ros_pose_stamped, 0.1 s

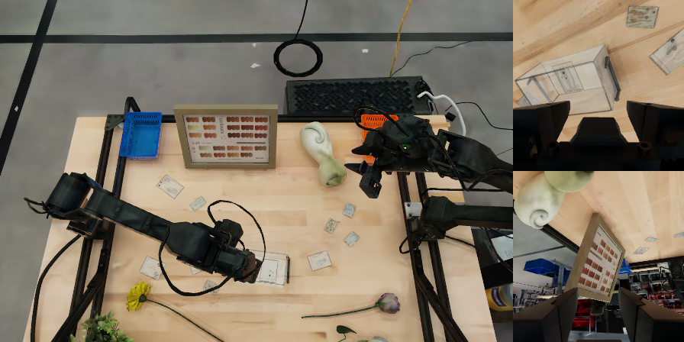R 109 -225 251, 32 67 -67, -90 43 0, 36. L -104 60 112, 12 -29 -95, 42 88 -21, 63. Camera -275 -10 1047, 40 2 -91, 1 -100 -1
right_pose: {position: {x: 0.1088, y: -0.2245, z: 0.2506}, orientation: {x: -0.489, y: 0.772, z: 0.218, w: 0.343}}
right_gripper: {position: 0.0363}
left_pose: {position: {x: -0.1040, y: 0.0605, z: 0.1122}, orientation: {x: 0.207, y: 0.966, z: -0.129, w: 0.089}}
left_gripper: {position: 0.0632}

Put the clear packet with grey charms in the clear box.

right_pose: {position: {x: 0.1088, y: -0.2246, z: 0.2505}, orientation: {x: -0.489, y: 0.772, z: 0.218, w: 0.342}}
right_gripper: {position: 0.0361}
left_pose: {position: {x: -0.1029, y: 0.0723, z: 0.1126}, orientation: {x: 0.228, y: 0.959, z: -0.132, w: 0.104}}
left_gripper: {position: 0.0640}
